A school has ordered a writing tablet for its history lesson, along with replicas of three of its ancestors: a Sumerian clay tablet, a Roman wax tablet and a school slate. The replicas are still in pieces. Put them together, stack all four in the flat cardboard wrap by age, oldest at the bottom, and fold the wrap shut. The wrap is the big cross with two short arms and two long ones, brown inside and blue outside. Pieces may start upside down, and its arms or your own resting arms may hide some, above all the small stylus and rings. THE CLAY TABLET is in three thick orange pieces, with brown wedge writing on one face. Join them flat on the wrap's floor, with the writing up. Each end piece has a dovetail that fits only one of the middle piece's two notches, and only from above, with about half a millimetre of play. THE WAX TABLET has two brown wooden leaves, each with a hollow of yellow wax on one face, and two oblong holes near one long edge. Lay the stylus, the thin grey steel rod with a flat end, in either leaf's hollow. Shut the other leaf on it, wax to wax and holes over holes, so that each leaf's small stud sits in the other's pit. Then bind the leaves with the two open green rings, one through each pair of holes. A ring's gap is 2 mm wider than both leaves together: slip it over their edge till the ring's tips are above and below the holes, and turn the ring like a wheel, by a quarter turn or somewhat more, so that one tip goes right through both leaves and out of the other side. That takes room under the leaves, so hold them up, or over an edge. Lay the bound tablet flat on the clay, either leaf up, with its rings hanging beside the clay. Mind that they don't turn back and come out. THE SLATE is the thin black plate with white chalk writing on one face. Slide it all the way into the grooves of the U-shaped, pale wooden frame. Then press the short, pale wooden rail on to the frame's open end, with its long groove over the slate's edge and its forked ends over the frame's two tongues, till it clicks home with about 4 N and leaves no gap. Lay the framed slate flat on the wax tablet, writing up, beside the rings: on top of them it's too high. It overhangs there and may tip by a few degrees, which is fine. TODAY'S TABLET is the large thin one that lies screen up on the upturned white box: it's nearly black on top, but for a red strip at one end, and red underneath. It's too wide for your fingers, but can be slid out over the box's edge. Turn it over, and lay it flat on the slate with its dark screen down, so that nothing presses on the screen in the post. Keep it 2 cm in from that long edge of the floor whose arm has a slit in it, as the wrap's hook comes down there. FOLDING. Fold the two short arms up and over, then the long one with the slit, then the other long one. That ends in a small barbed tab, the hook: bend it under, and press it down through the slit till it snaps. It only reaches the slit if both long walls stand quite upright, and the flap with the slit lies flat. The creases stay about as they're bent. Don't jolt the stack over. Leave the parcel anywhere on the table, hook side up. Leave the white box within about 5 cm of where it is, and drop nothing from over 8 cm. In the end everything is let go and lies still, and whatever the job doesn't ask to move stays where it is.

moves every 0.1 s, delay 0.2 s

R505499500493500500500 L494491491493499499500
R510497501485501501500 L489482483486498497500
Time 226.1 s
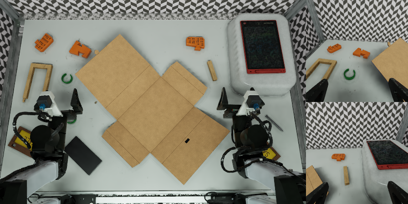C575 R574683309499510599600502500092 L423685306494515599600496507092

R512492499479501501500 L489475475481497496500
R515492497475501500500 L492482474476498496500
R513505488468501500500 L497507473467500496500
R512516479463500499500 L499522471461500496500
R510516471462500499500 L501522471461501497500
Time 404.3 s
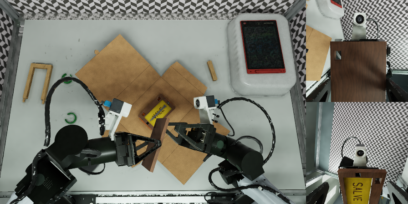C575 R510636268409466526470594517091 L503637259595525518528405485080

R511513495497499498500
R510513496497499498500
R510514496497499498500
R510515496496499498500
R508514496496498498500
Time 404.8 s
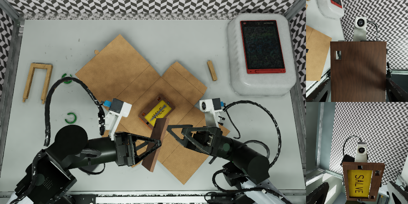C575 R514637267410466526470594518091 L503637259595525518528405485080

R505512497496498499500
R503511498497498499500
R502512499496499498500
R502513500496499498500
R501514501495500497500
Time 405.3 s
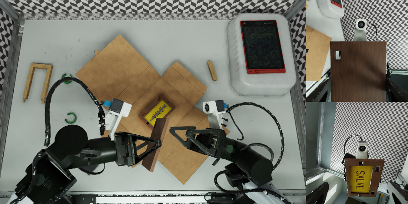C575 R516636265410465525469593519091 L503637259595525518528405485080

R501514501495500497500
R501514502495500497500
R501515502495500497500
R501516503495500497500
R501516503495500497500
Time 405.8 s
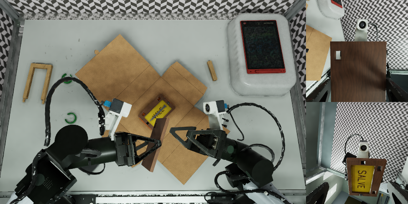C575 R516636265410465525469593519091 L503637259595525518528405485080

R501516503495500497500
R501516502495500497500
R501516502495500497500
R501514502495500498500
R500511503496499498500
R500511503496499498500
R500510502496500498500
R501508501497500499500
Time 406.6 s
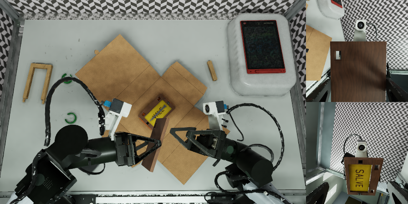C575 R516638265409466526470594517091 L503637259595525518528405485080

R501508501497500499500
R501508501497500499500
R501508501497500499500
R501508501497500499500
R501508501497500499500
R501506501
R501504501
R500503501
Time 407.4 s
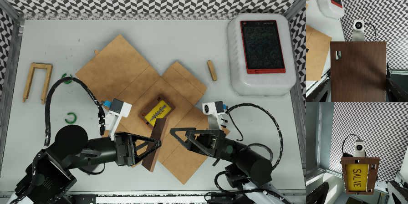C575 R516639265409467526471594516091 L503637259595525518528405485080

R500503501
R500502501
R500502501
R500502501
R500502500
R500502501
R499502501
R499502500
R500502500
R507491494495499501500 L501508506503499504490
R515480487491499503500 L503516512506498508490
R521471480487499504500 L505523518508497511490
R514482486488499502500 L504516514508498509490
R513490492483502498500 L504514514510499510490
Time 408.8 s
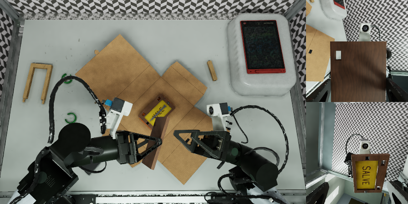C575 R521632261411464527466593515091 L504642262593531520534407485080

R515491495481507495500 L504515515512500511490
R517489495482509495500 L504516516512500512490
R520488494487513492500 L503525517513500515490
R519502503487517486500 L503528518514501518490
R518518512486520481500 L502531519516502520490
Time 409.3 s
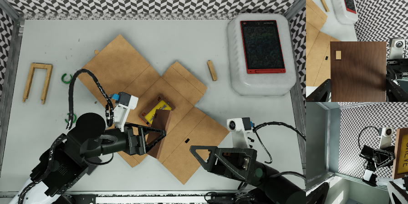C575 R529621252413465535466594509091 L505650268587542525547415477080

R518522510490521478500 L501533520516503522490
R518526510493520476500 L498534518515504523490
R518527510495518474500 L497533517515506523490
R518527511497516473500 L496533516515507523490
R519525511499515472500 L495533514514508523490
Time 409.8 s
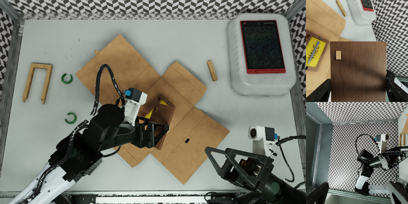C575 R535624255418488556489599506091 L506664275575559529566434464080

R518525513499513472500 L494533512513509524490
R517525516499512471500 L493532512512509524490
R517525519499510471500 L492531511511510524490
R518524521499509471500 L491531510511511524490
R519524525499508471500 L489530508510512524490
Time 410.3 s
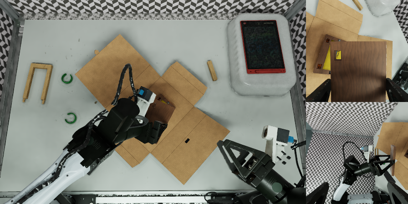C575 R541632261429513569521598504091 L504677280559574531577460451080

R519523527499506471500 L489530507509513524490
R519522531499505472500 L489528506508513523490
R520521533499504474500 L489527505507512522490
R517515528500502478500 L490522503505511518490
R517514528500502481500 L491523502504509514490
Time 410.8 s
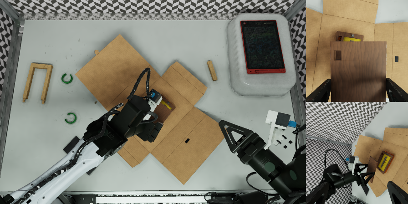C575 R548644273444538573552585495091 L501688282542585531577485437080

R516512529501501483500 L493526501503507511490
R517513532500502484500 L494531501502506510490
R513506524502501488500 L495527499501504508490
R513503525503501490500 L496520498501503506490
R515503528504501490500 L498511498501502503490
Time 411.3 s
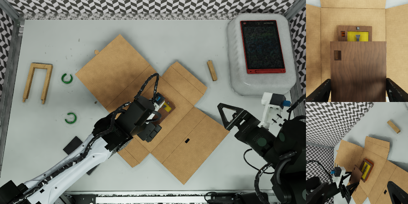C575 R553656285456555571568572486091 L499697284533589531573497431080

R516506533503501490500 L499507498501502502490
R512503527503500492500 L498508497
R511500523504500494500 L497508496499501503490
R510495520506500495500 L497509496499501503490
R510496520505501496500 L497508496499501503490
